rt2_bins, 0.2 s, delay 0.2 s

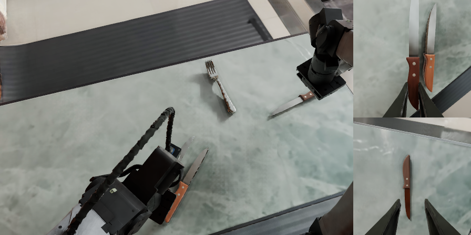R 362 -497 82, 2 -31 -95, -99 -16 3, 48. L 220 -13 81, 23 -22 -95, -73 -69 -2, 21. Camera 91 -22 701, 43 -13 -89, -29 -96 0

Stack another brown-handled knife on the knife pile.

0 128 126 123 128 128 127 123 128 128 128 128 128 129 255
